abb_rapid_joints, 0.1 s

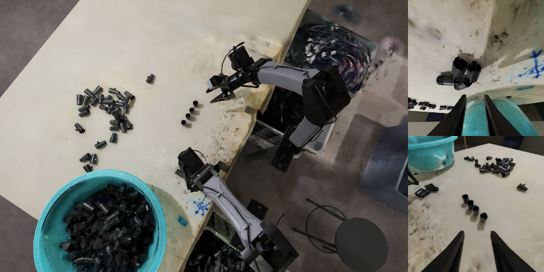R joints -22 106 64 -23 -54 -59, 413 -201 110, 54 67 -51, 78 -63 -1, 46. L joints -19 97 61 -44 -20 113, 324 147 61, 24 29 -93, -76 65 0, 32. Camera 288 80 848, 9 -15 -98, -87 -50 0
T_ROB_R: MoveAbsJ [-21.5,105.5,64.0,-22.9,-54.5,-59.4], vmax, fine, tool0;
T_ROB_R: g_MoveTo 46.3;
T_ROB_L: MoveAbsJ [-18.8,97.1,60.8,-44.4,-19.7,112.8], vmax, fine, tool0;
T_ROB_L: g_MoveTo 31.7;

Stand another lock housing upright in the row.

T_ROB_R: g_MoveTo 46.5;
T_ROB_L: MoveAbsJ [-19.2,98.1,60.1,-42.8,-19.6,112.2], vmax, fine, tool0;
T_ROB_L: g_MoveTo 30.0;
